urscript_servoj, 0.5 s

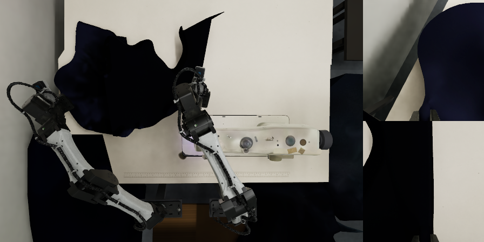R joints 25 124 107 -39 25 27, 525 4 151, 65 -16 -74, -19 -98 5, 9. L joints 41 147 128 -36 9 11, 488 564 50, 52 26 -81, 46 -89 1, 9. Camera 406 78 993, -2 -2 -100, -1 -100 2
servoj([0.4367, 2.1635, 1.8686, -0.6746, 0.4411, 0.4728]) # right
rq_move(230) # right
servoj([0.7227, 2.5690, 2.2261, -0.6219, 0.1509, 0.1920]) # left
rq_move(230) # left

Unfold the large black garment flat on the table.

servoj([0.2853, 2.0644, 1.8940, -0.6602, 0.3791, 0.3170]) # right
rq_move(255) # right
servoj([0.7045, 2.5523, 2.2164, -0.6063, 0.1191, 0.1600]) # left
rq_move(255) # left
